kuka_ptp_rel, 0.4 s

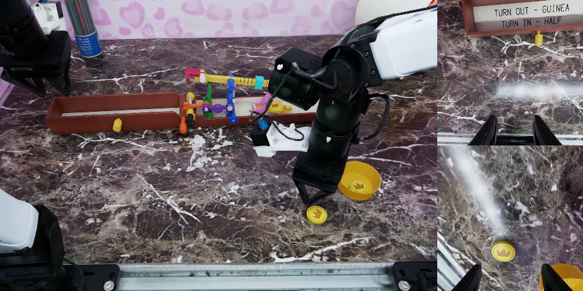R joints 50 87 53 -54 -4 -15, 151 -102 61, -4 6 -100, 91 -41 -6, 58. L joints 3 75 73 -76 1 3, 249 316 193, 20 0 -98, 0 -100 0, 37. Camera -219 45 540, 70 1 -72, 0 -100 -2

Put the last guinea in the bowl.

R: PTP_REL {A1 3.09, A2 0.13, A3 -0.19, A4 -1.20, A5 0.69, A6 4.28}
R: GRIP(57.7)
L: GRIP(36.9)
